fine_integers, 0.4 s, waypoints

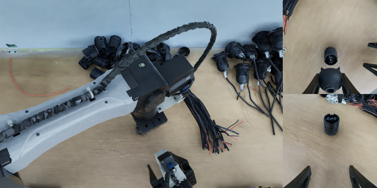R 100 -60 32, 72 41 -56, 50 -87 1, 66. L 206 -16 111, 1 -4 -100, -89 -46 1, 37. Camera 54 -5 687, 35 0 -93, 0 -100 0
10030,-5958,3187,-24987,-6736,-13208,6649,20647,-1578,11123,26619,-16150,425,3735

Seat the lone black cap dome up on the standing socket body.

10314,-6431,3386,-25099,-6440,-13432,6674,20054,-718,9291,26940,-16199,-223,3236
